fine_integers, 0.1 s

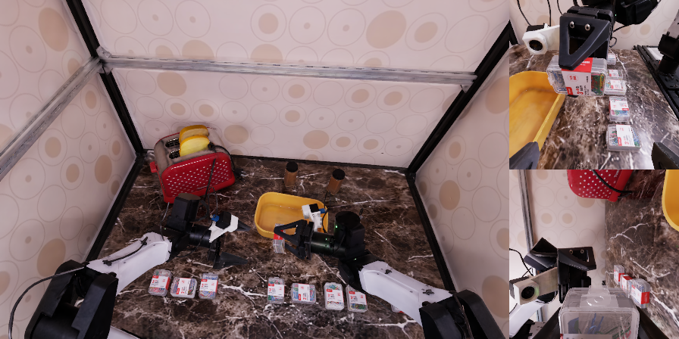R 310 -30 175, 24 95 -21, -2 -21 -98, 49. L 277 70 170, 1 -97 -24, -100 -2 3, 93. Camera -44 24 859, 65 4 -76, 8 -100 2
30953,-2963,17485,-17766,1966,-2050,4853,27700,6954,17049,14118,-13522,10701,9337

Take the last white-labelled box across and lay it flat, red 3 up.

29572,-1031,19637,-15641,1662,-1598,425,28644,4769,18906,12342,-12011,11867,9400
